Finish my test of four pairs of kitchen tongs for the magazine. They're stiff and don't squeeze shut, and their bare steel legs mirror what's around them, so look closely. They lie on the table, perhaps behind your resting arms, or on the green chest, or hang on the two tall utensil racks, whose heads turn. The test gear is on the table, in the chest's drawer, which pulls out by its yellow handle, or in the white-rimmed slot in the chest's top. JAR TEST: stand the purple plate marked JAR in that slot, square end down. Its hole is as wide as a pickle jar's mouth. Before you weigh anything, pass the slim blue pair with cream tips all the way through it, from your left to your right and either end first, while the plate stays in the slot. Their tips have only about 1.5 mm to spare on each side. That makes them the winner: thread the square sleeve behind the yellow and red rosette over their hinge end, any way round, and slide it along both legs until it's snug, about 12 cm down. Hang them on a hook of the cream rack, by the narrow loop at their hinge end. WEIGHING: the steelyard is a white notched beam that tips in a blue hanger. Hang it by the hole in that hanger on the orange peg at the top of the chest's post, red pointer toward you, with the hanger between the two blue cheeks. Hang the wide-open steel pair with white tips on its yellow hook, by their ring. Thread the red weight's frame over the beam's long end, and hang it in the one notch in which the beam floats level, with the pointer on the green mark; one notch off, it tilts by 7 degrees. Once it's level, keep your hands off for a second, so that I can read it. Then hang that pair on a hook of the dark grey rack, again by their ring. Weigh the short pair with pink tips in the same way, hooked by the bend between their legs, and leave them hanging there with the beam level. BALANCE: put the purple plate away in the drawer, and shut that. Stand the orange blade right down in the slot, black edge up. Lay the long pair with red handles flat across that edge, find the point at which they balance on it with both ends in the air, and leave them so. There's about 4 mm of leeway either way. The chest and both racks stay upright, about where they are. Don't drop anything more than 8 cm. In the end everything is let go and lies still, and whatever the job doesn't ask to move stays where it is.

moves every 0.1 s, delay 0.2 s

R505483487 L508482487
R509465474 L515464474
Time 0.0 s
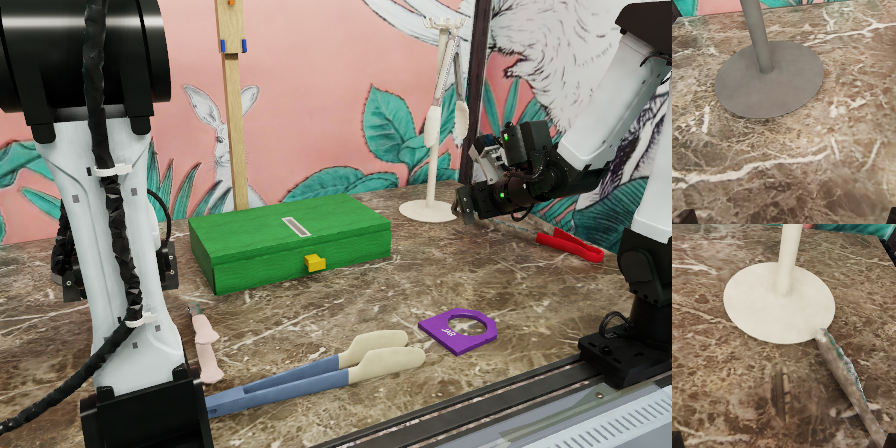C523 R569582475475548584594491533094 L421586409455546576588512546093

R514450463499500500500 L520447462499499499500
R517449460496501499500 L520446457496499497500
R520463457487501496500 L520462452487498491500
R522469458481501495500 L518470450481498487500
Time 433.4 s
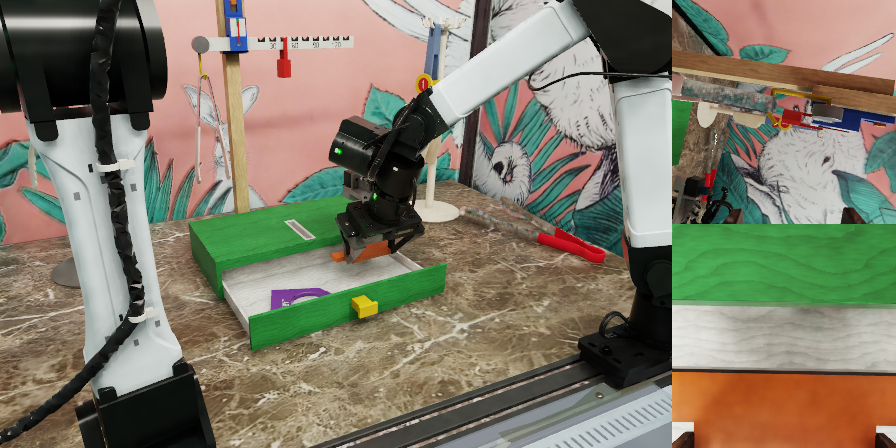C523 R515588432480591536589502546079 L440513432550518585501402521048

hold
hold
hold
hold
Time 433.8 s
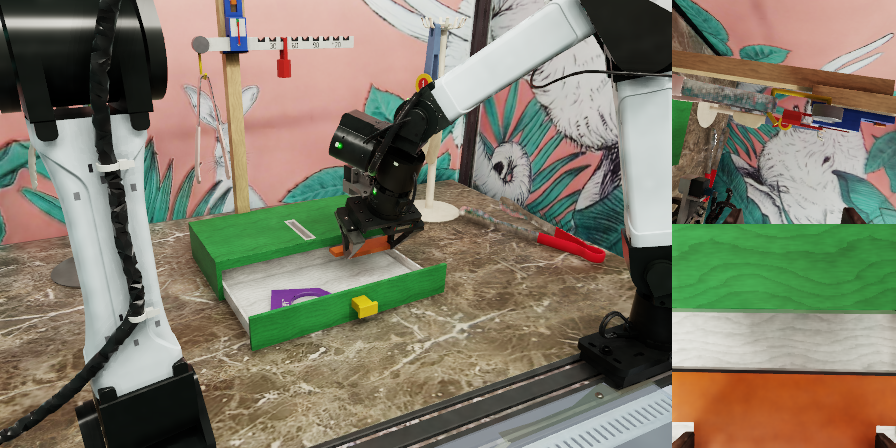C523 R514587432479591537589502545079 L440513432550518585501402521048

R497501499501497502490 L508513497501503503500
R494500497503495504490 L515525494501507506500
R492500496504493505490 L521535492502510508500
R492501494504490506490 L527535490504512510500
R490500493505489507490 L529534488505513511500
R489499493505488508490 L529530487507513512500
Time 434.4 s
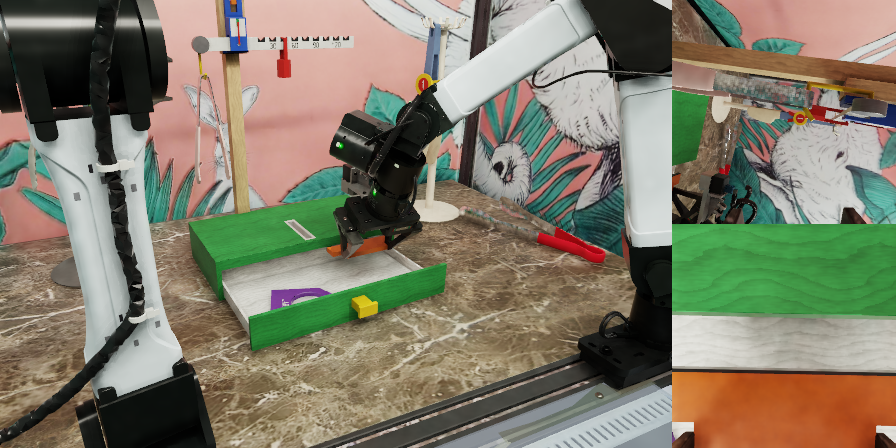C523 R513587432476589538588504547079 L443522431553522582505403523048

R486498492505487509490 L528528487508513512500
R485498491506486509490 L529529487508513512500
R484498490506485510490 L528529487508513511500
R484498489505485510490 L528529487509513511500
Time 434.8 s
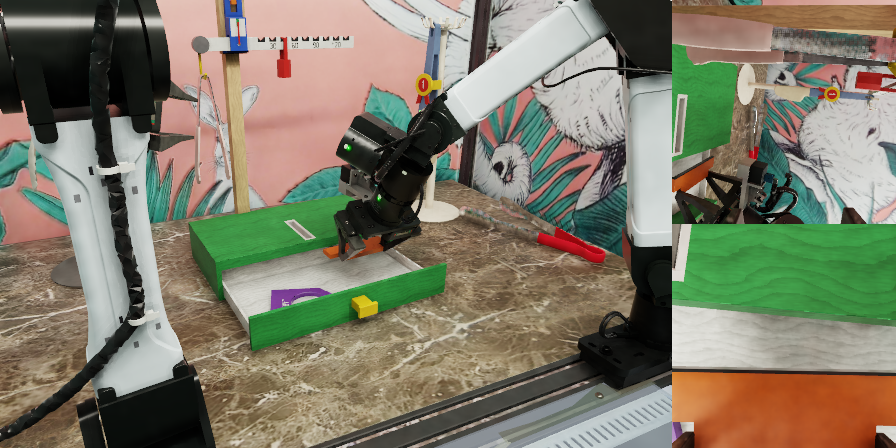C523 R512587431468586540584506554079 L451535428560526576515403521048

R483497490505485510490 L527530487509513511500
R483495490505486510490 L527529488509513511500
R484495490505486510490 L527529488509513511500
R485495489505487510490 L527531488508513511500
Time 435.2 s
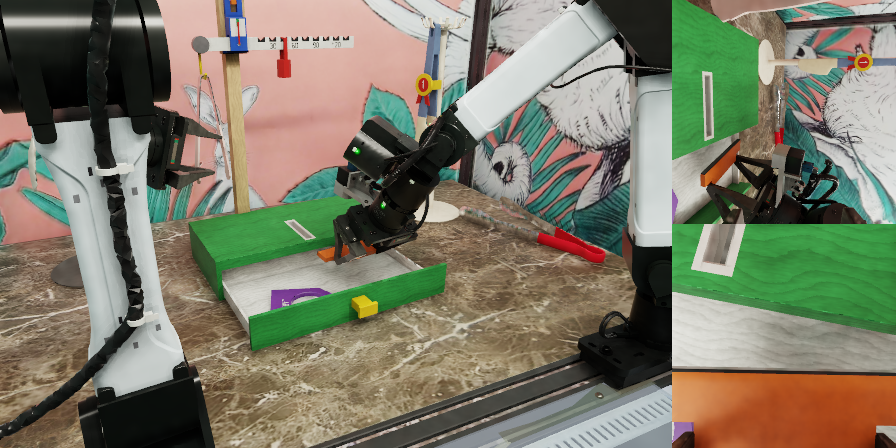C523 R509587429458582540577508563079 L459547424566529569526405516048

R486495489505487509490 L525533488507513511500
R486495489505487509490 L525536488507513511500
R486494489504487509490 L524540488506512510500
R487494489504488509490 L524544488504512510500
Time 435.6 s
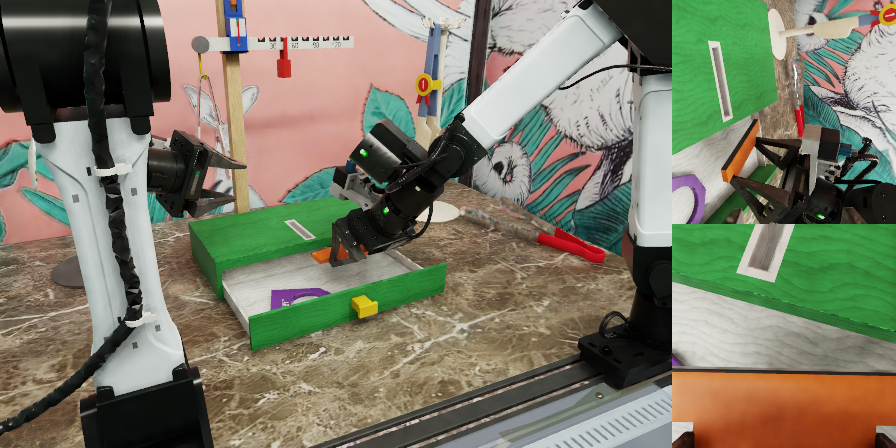C523 R507587427450577539571510570079 L467556420571532562537407506048

R487494489504488510490 L523545488504511510500
R487494489504488509490 L521541489505511510500
R488494489504488509490 L518537490504510510500
R489493490504490508490 L514531492504508508500
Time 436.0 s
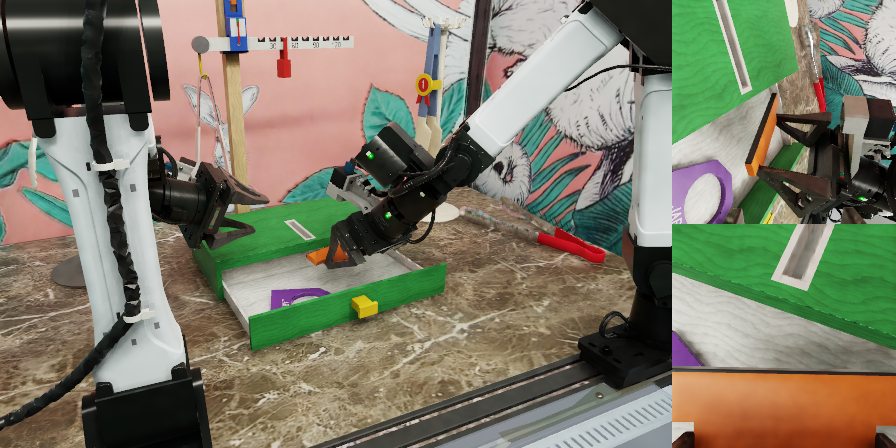C523 R504587426443573538564511576079 L475567416576536554545411497048

R489494489504489508490 L509521495503505506500
R489494489505488509490 L505514496501503504500
R488494489505487509490 L502509498
R488494488505487509490 L502507498
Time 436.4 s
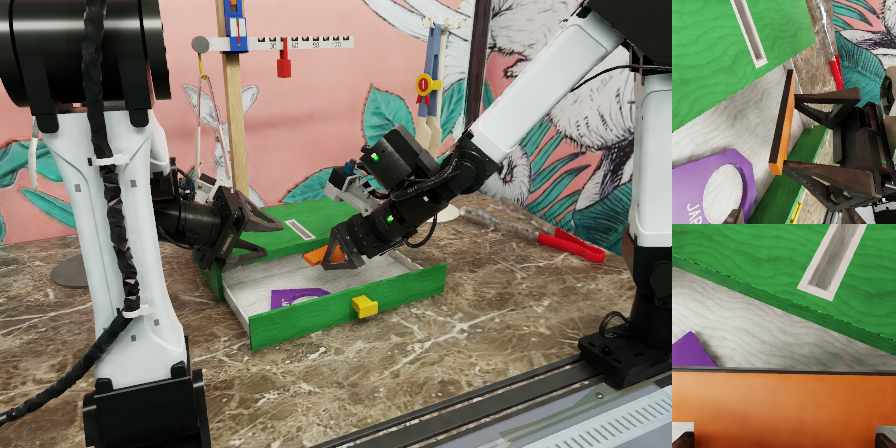C523 R503587425437569536559512580079 L479575414577540550550414491048

R487493489505487510490 L502507498
R488495489506487510490 L502507498
R489497489506487509490 L502506498
R489499490506487508490 L502504498
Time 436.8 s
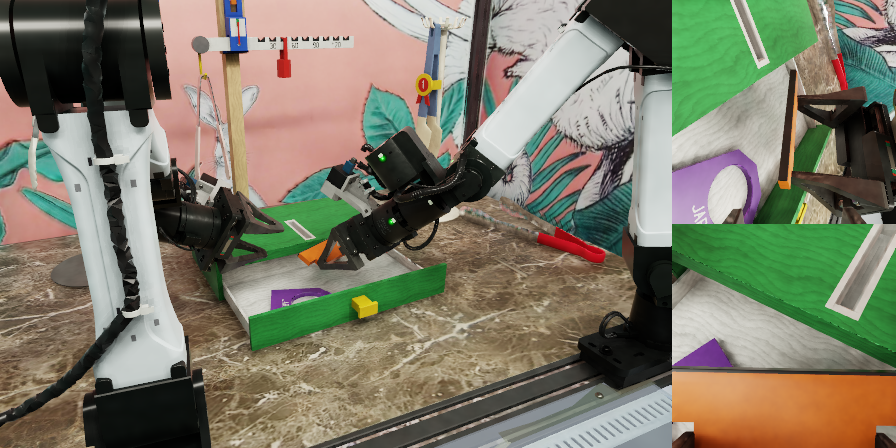C523 R500585423430563534551512585079 L479575414577540550552415489048

R489500490505487508490 L502502498
R490502490505487508490 L501502498
R491503491505488508490 L501502498
R491502491506488508490 L500501498
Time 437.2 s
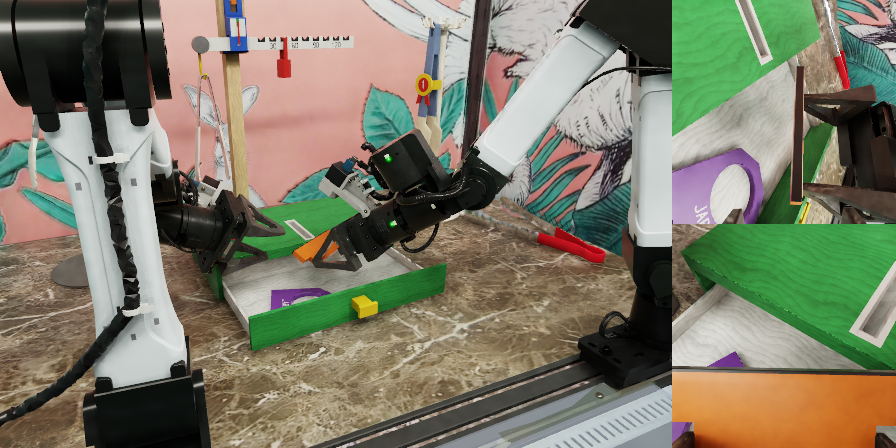C523 R498584422423556531543511589079 L479576414577541549552415489048

R491501492506488508490 L500501498
R492501492506488508490
R495501494505490507490
R498501495503492505490
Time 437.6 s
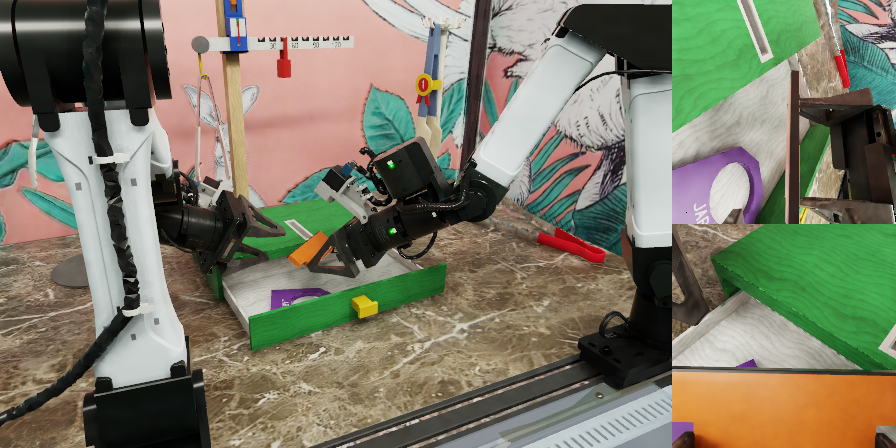C523 R495584420418550526535509593079 L479576413577541549552415490048

R499501496502494503490
R500502496502495502490
R501504497501496502490
R501504497501496502490
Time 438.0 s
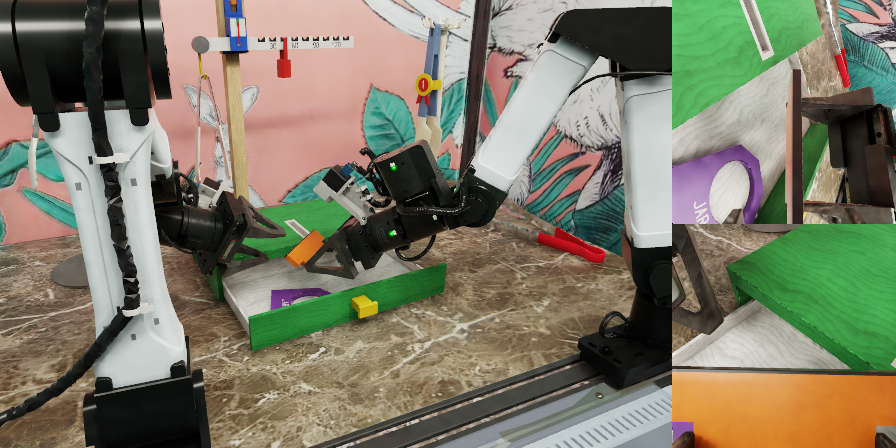C523 R494583419415547524531508595079 L479577413577541549552415490048

R501504497501497501490
R501503498
hold
hold
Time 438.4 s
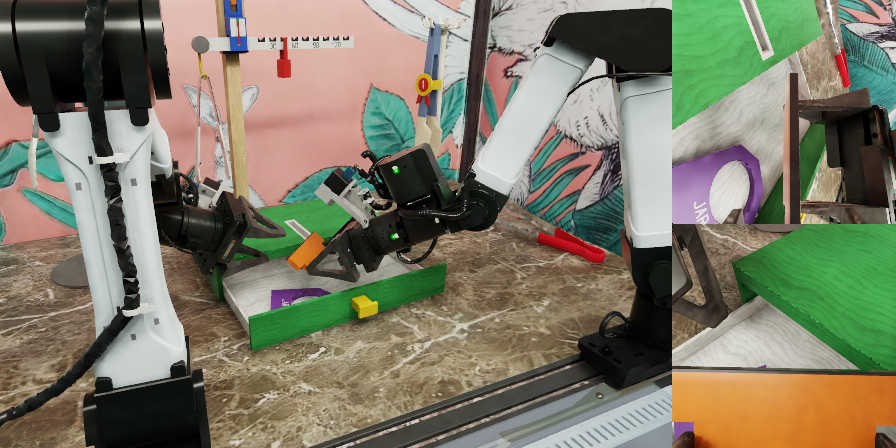C523 R494584419414546522528508596079 L479577413577541549552415490048

hold
R501502500
R501502501
hold
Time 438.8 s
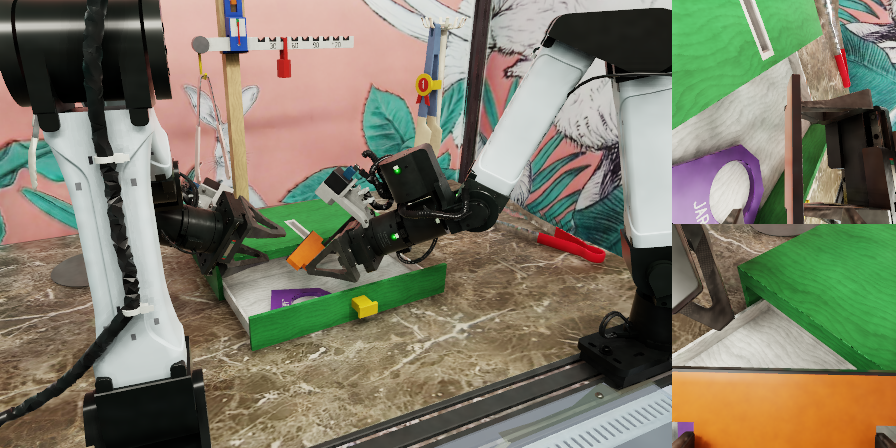C523 R494584418413545521527507596079 L479577413577541549552415491048

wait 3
L502500501502500502500
L504500502502500504500
L505499503504500507500
L507496505506500508500
L507495507506500507500
L506495509506499506500
L506496511505498504500
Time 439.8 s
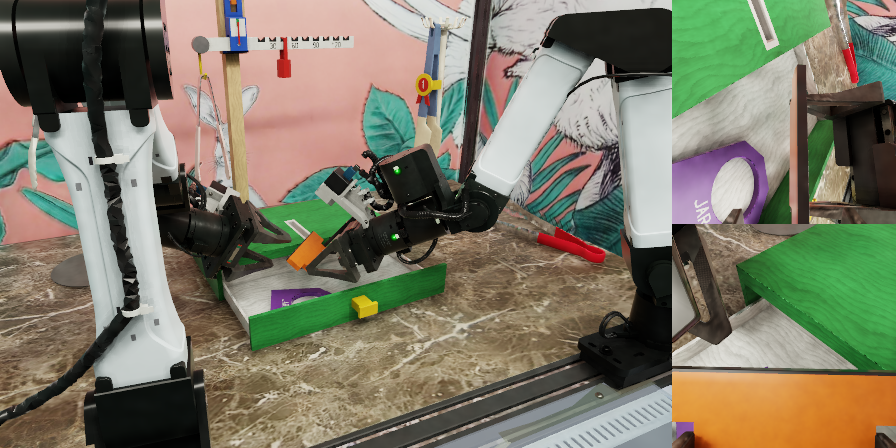C523 R494584418413545521527507596079 L481579412576545548555417490048

L506497511505498503500
L507497511504498503500
L507498512504498502500
L507499512503498502500
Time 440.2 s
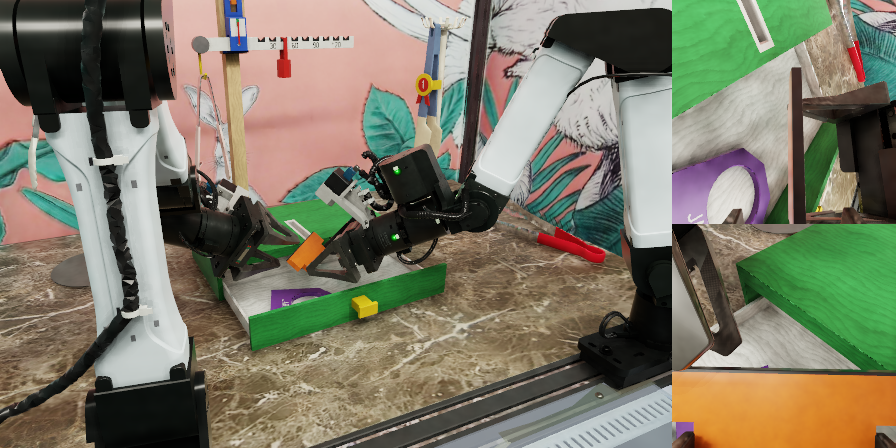C523 R494584418413545521527507596079 L484579414574546548558419488048

L506501512503498501500
L505502511
L505503510
L505503510
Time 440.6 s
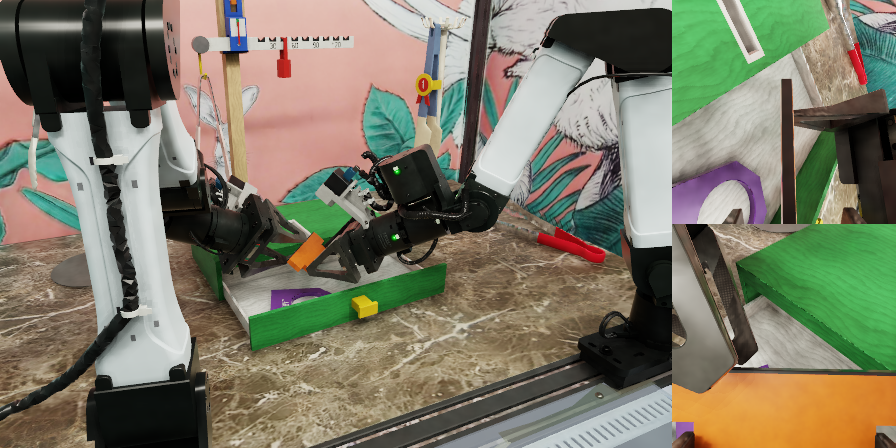C523 R494584418413545521527507596079 L486579416574546549559421486048

L506502510
L506503510
L506503510
L505502510
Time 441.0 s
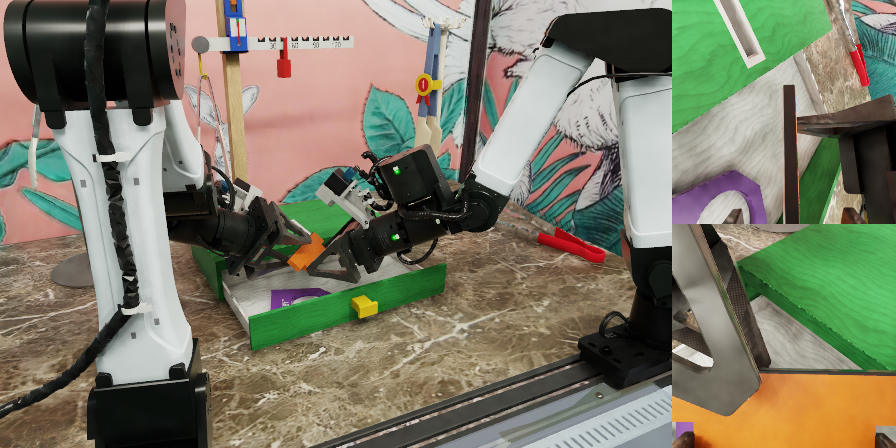C523 R494584418413545521527507596079 L488581417574546550559421486048

L505502510
L505502510
L505501510
L504500509
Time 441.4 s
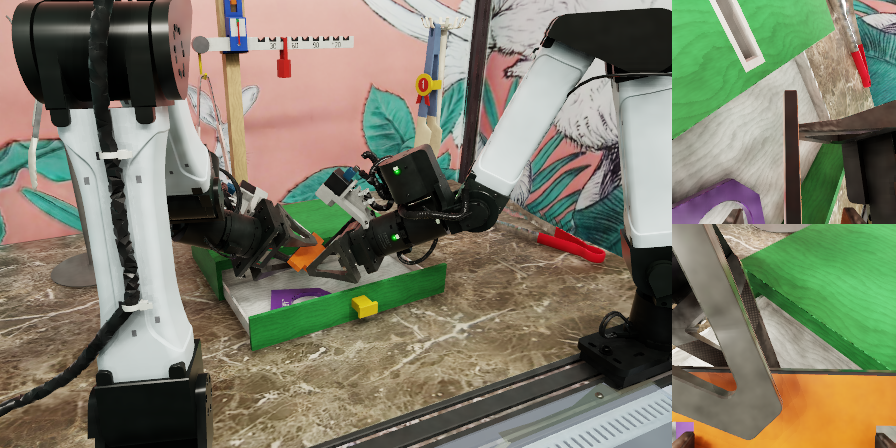C523 R494584418413545521527507596079 L490582418573546549559421487048

L502499508
L500498507
L500498506
L500498506501499500460
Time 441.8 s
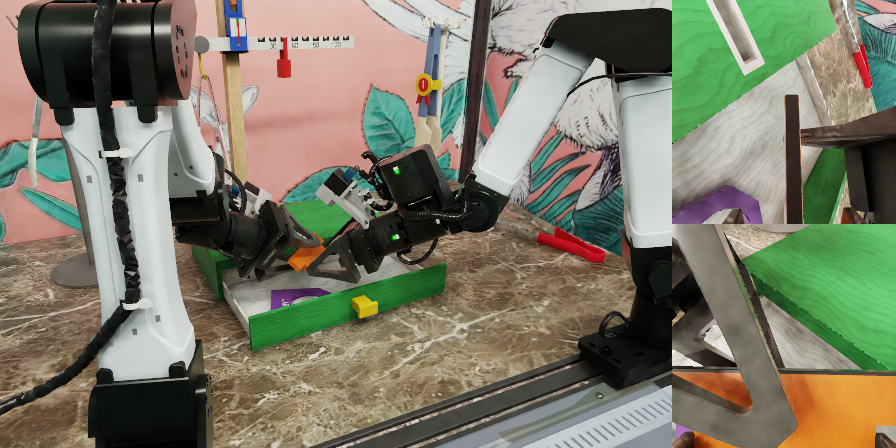C523 R494584418413545521527507596079 L491583419573547550559421487048

L500498506501499500460
L501498505501499500472
L500498505502499501493
R499498499 L499497505502499501494
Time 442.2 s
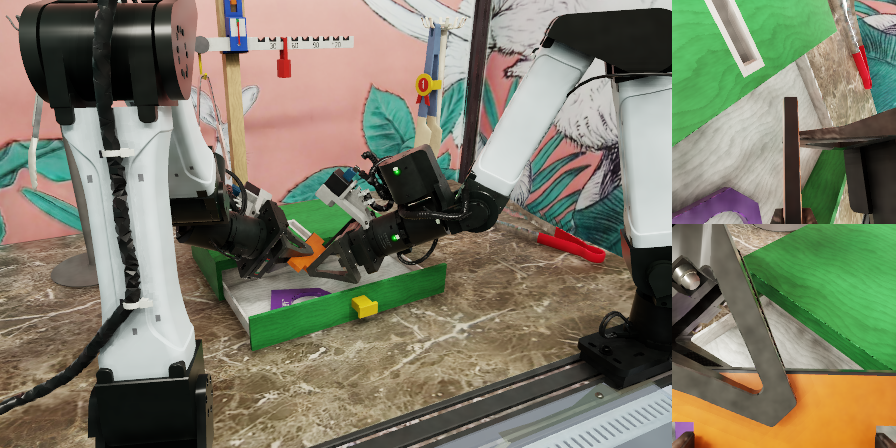C523 R494584418414546521527507596079 L491583419573546550559421487008

R499498499 L499497504501499500494
R498498499 L499497504
R499498499 L499497504
R499498499 L499497503
R499498500 L499497503
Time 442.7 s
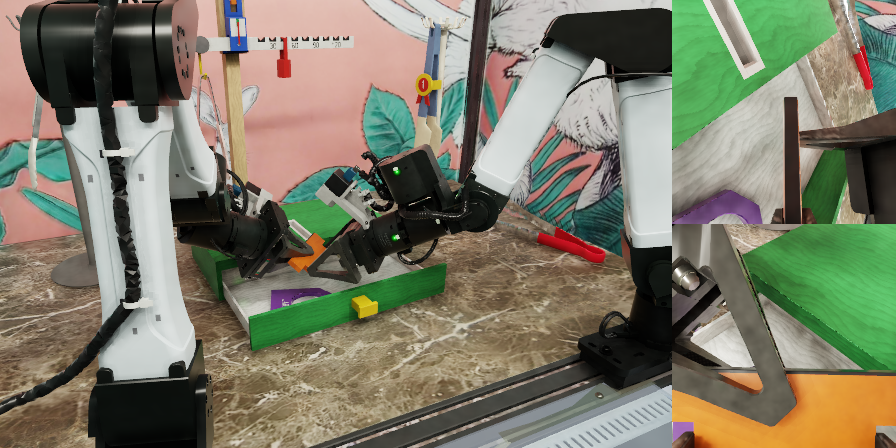C523 R494585419414546521527507596079 L491583420573546550560421486007

R499498500 L499497503
L499497503
L499498503
L499498502
L499498502
L499498502
L499498502
L499498502
L499499501
hold
R499500499500500500515
R500500500500500500515
R510495497500500500513
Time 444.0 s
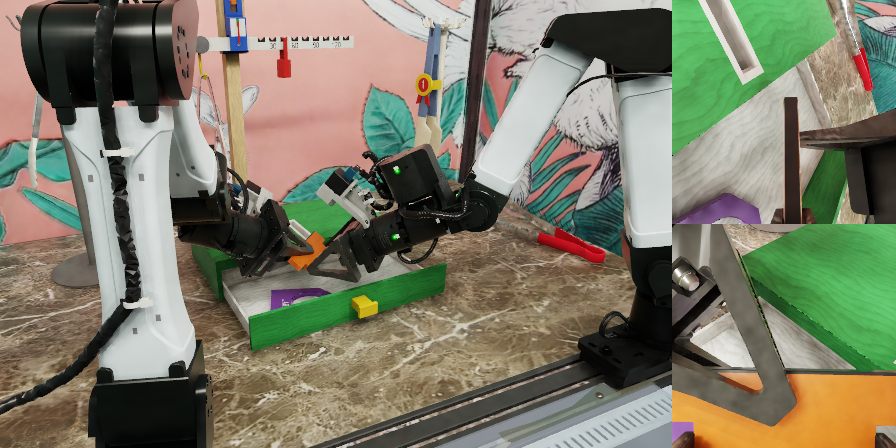C523 R494584419414545522528507596079 L491583420573546550560421486007

R518491494 L502503495
R525489493 L502505493500503501494
R521492494 L502505493500503501494
R519498495 L502505493500503501494
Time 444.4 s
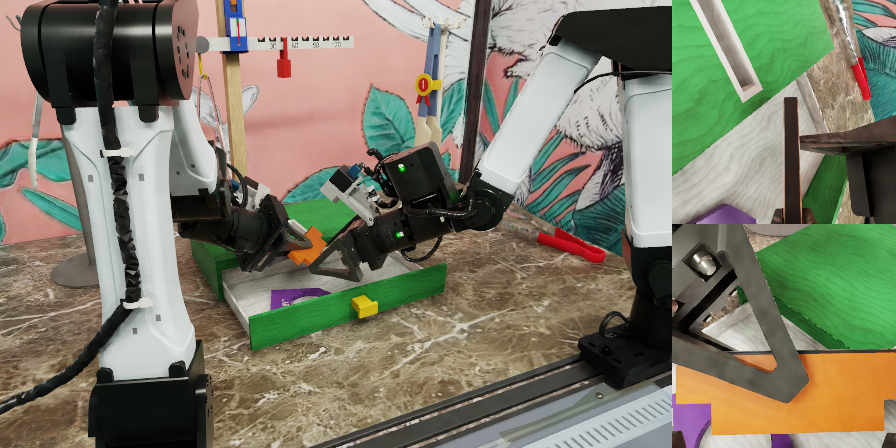C523 R497582419413544523529507596092 L491581422572545553559421487008

R519504495499499496500 L502505493
R520505494499499495500 L502505493
R518503495499499496500 L502505493497502499494
R516503495500499496500 L503504494497501499494
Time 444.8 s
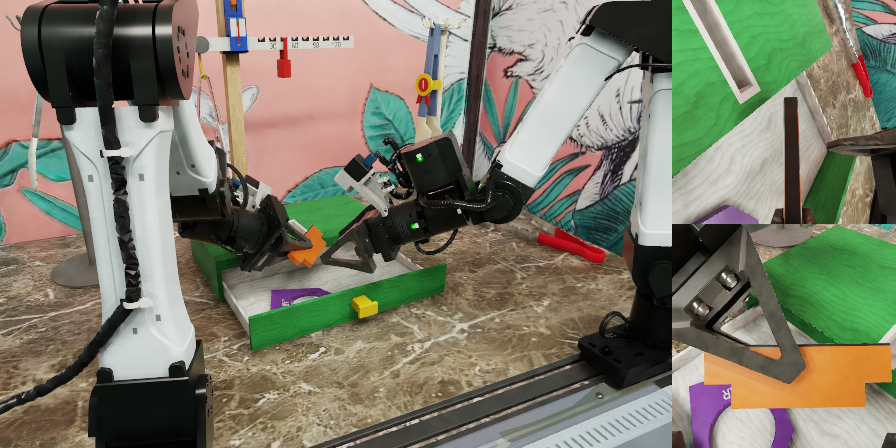C523 R501578418412542523528507596092 L491581422572546553561422485008

R517505496499499496500 L502502496
R517506496499499496500 L501501498
R516505496499499496500
R513505497500499496500
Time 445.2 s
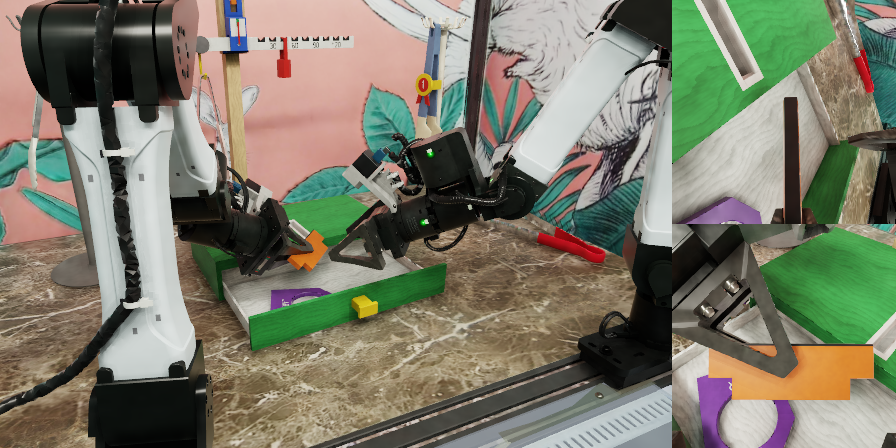C523 R503576416412542523528507596092 L491583421572546551560422486008

R511507498500499496500
R510509498500499496500
R510510498500499496500
R509509498500499496500
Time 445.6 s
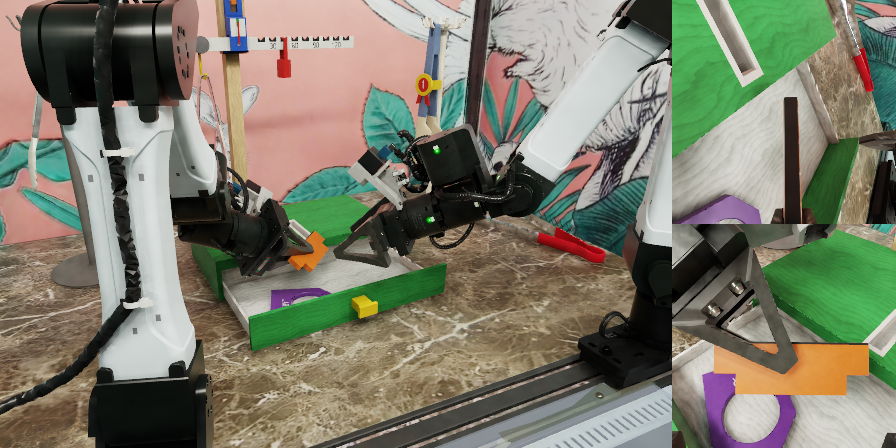C523 R505575416412542522528507596092 L491583420573546551560421486008

R508507499500499496500
R506505500500499497500
R504504500
R503503500
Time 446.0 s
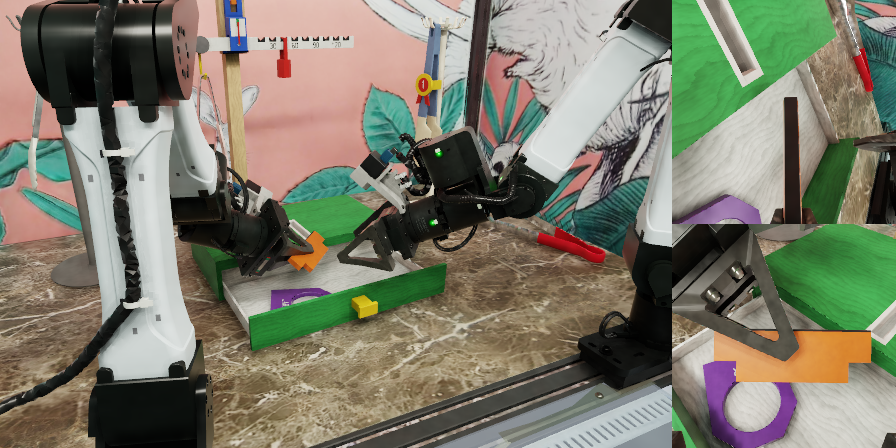C523 R506577415413544522528508596092 L491583420573546551560421486008

R502502499
hold
hold
hold
